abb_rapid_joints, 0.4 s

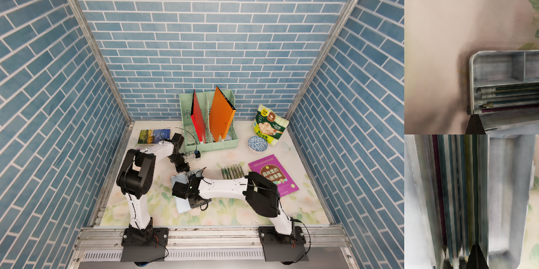R joints 73 123 90 -59 15 55, 158 56 29, 22 -11 -97, 28 -94 17, 0. L joints -18 110 71 -47 23 52, 318 130 39, -6 -40 -91, -94 -29 19, 0. Camera -123 64 885, 64 -2 -77, -1 -100 1
T_ROB_R: MoveAbsJ [72.6,122.8,89.7,-59.0,14.9,55.2], vmax, fine, tool0;
T_ROB_R: g_MoveTo 0.0;
T_ROB_L: MoveAbsJ [-17.9,110.1,71.3,-46.6,23.4,51.6], vmax, fine, tool0;
T_ROB_L: g_MoveTo 0.0;

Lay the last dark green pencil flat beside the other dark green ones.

T_ROB_R: MoveAbsJ [72.6,122.4,90.3,-59.2,15.4,55.2], vmax, fine, tool0;
T_ROB_L: MoveAbsJ [-18.0,111.1,70.8,-46.5,21.7,51.1], vmax, fine, tool0;
